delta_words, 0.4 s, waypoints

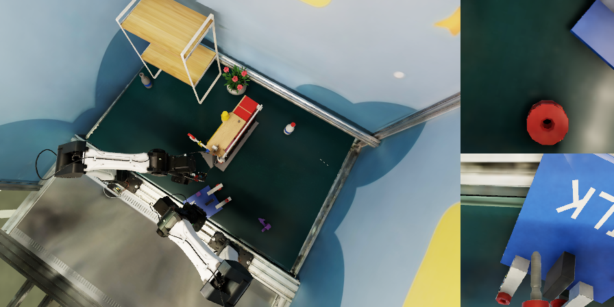R -112 910 -58, 34 93 11, -78 21 59, 14. L -171 960 105, 34 93 -10, -29 0 -96, 47. Camera 1007, 1 98 21, 100 -1 0

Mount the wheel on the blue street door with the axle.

R right 0 close 14 L right 3 down 20 near 5 tipaway 0 open 1
